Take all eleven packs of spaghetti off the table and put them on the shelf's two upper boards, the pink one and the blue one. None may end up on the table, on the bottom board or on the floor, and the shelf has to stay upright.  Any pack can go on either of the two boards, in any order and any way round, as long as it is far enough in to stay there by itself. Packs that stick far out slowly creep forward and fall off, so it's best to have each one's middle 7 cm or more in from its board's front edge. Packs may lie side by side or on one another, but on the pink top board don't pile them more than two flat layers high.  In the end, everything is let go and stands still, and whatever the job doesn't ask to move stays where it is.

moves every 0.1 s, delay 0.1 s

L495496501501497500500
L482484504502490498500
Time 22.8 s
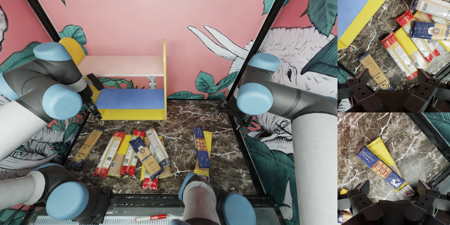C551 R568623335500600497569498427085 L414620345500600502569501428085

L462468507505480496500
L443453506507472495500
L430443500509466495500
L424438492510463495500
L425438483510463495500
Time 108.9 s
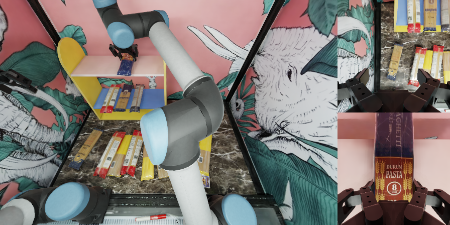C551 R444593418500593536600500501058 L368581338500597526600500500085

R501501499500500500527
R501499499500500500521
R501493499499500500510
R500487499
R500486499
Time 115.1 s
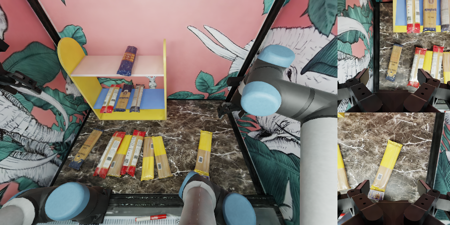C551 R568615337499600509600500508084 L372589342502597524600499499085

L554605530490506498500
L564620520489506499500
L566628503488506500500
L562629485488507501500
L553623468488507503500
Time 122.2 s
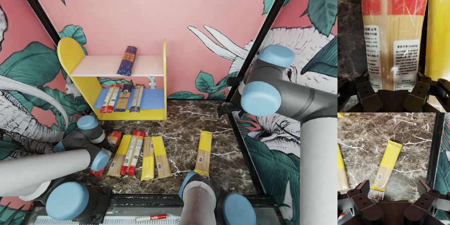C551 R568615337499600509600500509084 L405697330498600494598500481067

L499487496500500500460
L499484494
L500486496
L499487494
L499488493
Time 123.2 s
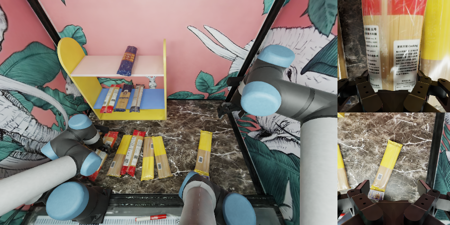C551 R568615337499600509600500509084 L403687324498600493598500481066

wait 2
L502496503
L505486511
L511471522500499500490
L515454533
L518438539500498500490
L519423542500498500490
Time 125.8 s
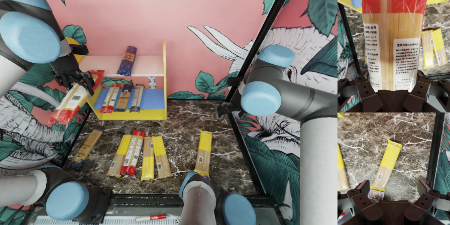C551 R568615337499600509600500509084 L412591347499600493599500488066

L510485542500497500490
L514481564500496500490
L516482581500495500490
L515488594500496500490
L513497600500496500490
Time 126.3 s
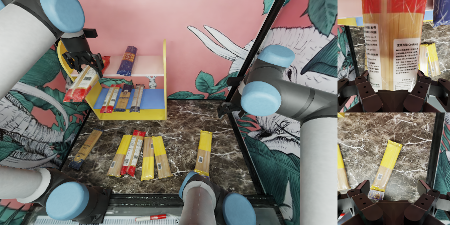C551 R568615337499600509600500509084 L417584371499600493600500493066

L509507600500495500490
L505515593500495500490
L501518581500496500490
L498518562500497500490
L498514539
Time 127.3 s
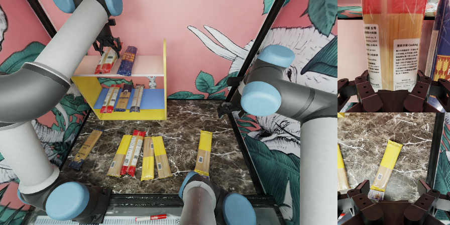C551 R568615337499600509600500509084 L420591419500600493600500501066

hold
L499506500
L499512500
L499513500
L499509500
L499505499
L499504499
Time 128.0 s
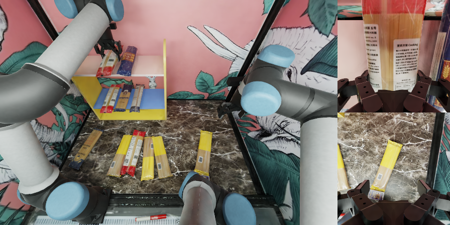C551 R568615337499600509600500509084 L420595420500600493600500501066

L499502498500500500519
L499502499500500500519
L499500498499500500519
L499499499500500500513
L500493498
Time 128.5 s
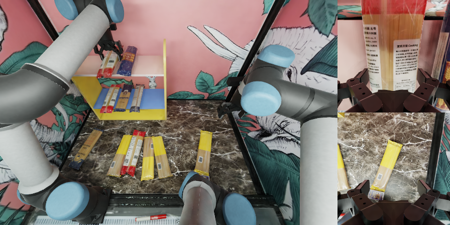C551 R568615337499600509600500509084 L420596420500600493600500501085

L500489499
L500484499
L501486500
L501486500
L500486499
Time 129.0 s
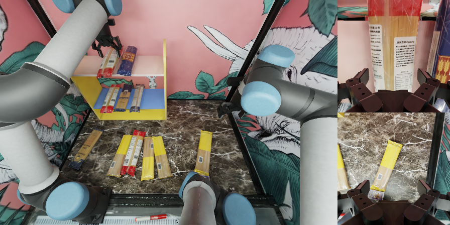C551 R568615337499600509600500509084 L420590420500600493600500501085

L500485499
L501486500
L501492501
L501498500
L501502500
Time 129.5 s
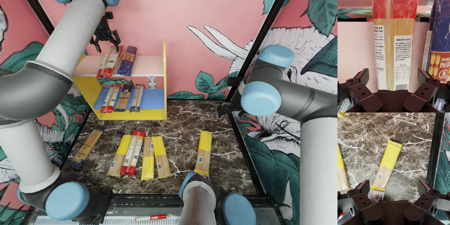C551 R568615337499600509600500509084 L420584420500600493600500501085

L501502500
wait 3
L498500496
L492495485500501500500
L484489470502502500500
L476485454503504499500
L470485441505505499500
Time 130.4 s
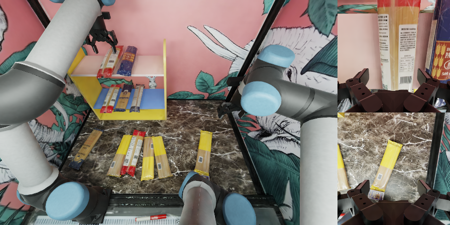C551 R568615337499600509600500509084 L415582411500600495600500499085

L466488431505505499500
L465495426506505499500
L466502425505505499500
L469508429505506500500
L474512437504505500500
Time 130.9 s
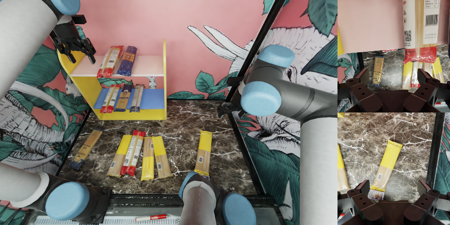C551 R568615337499600509600500509084 L401581379501600502600499490085

L480513451504504500500
L487509469503502500500
L494504486
L498501496
hold
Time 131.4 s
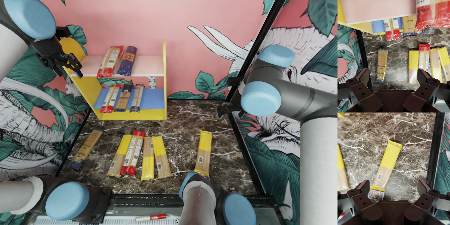C551 R568615337499600509600500509084 L395584366501600506599500486085

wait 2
L499503500
L497513504
L494528508
L491544511501501499500
L488557512
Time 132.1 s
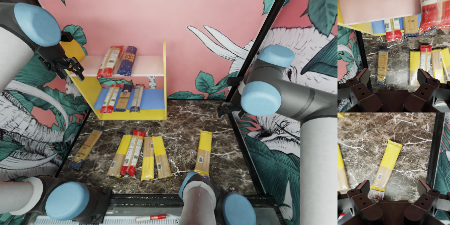C551 R568615337499600509600500509084 L394593368501600506599500486085

L484569510501502499500
L480579505501502500500
L478587498502503500500
L476591491
L475592482502502499500
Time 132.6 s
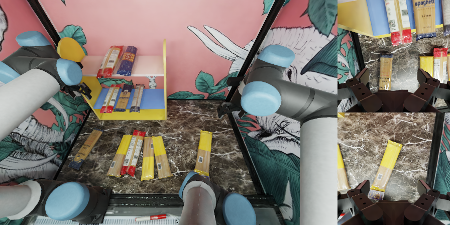C551 R568615337499600509600500509084 L385628369502600509598499483085

L474591472501502499500
L476587463502503499500
L478581457
L482572454502502500500
L485562453
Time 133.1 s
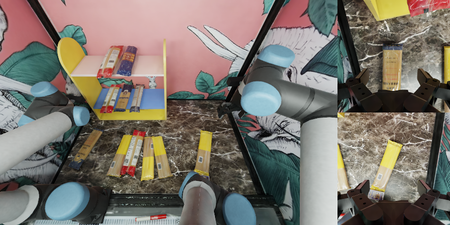C551 R568615337499600509600500509084 L375663355503599512598499480085

L488552454502502500500
L491541460
L494530468
L497518480
L499507491
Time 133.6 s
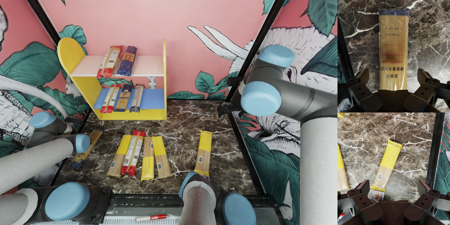C551 R568615337499600509600500509084 L371684337503599514598500478085

L500502498
hold
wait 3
L500506501500501501500
L500512503
L501516504
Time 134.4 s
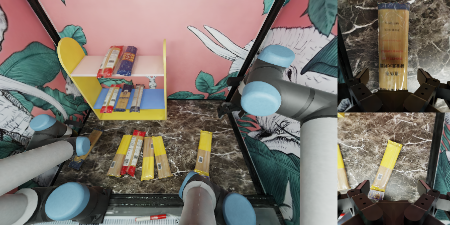C551 R568615337499600509600500509084 L371685336503599514597500478085

L501514503
L501514502
L501515502
L501517502
L501515502
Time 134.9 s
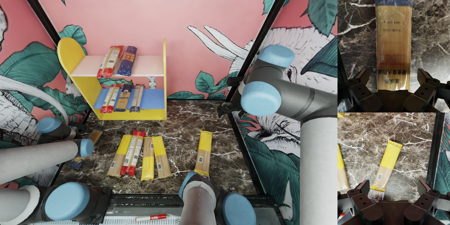C551 R568615337499600509600500509084 L371692338503599514597500477085

L501512501
L501509501
L501508500
L501506500
L501504500
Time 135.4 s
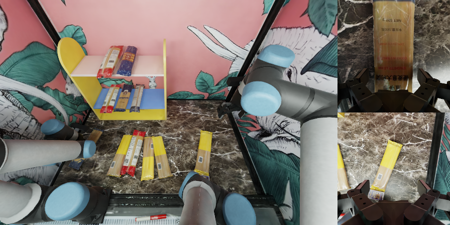C551 R568615337499600509600500509084 L371697338503599514597500477085

L501503500
L500502500500500500460
L500501500500500500460
L500500500500500500460
L501500500500501500460
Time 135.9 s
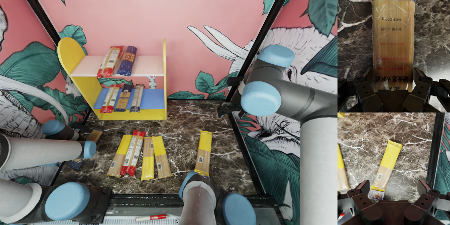C551 R568615337499600509600500509084 L371698339503599514597500477061

L501499500500501500460
L501498500500500500460
L500496500500500500460
L500494500
L499490497
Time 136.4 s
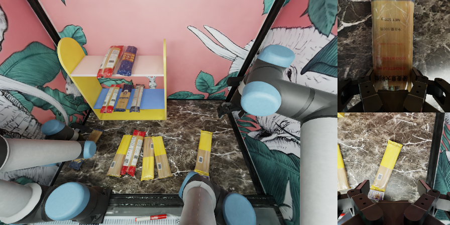C551 R568615337499600509600500509084 L371697338503599513597500477060

L499487494
L498486492
L498491494
L498494494
L498496493
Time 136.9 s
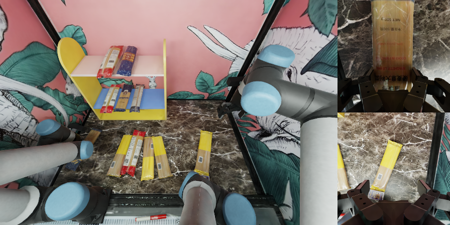C551 R568615337499600509600500509084 L370693335503599514597500477060

L498495491
L498496492
L499496493
L499497494
L499497495
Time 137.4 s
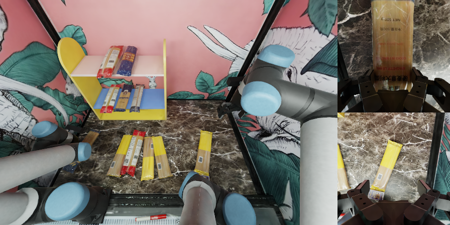C551 R568615337499600509600500509084 L370691332503599514597500477060

L498497495
L499497495
L499498495
L499498496
L499498497
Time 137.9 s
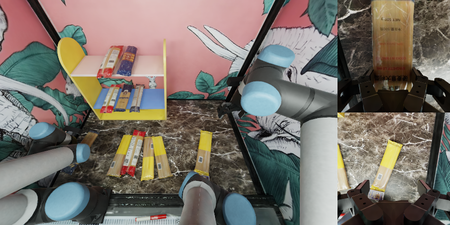C551 R568615337499600509600500509084 L369690330503599514597500477060

L499498497
L500498497
L499498497
L500498497
L499498497
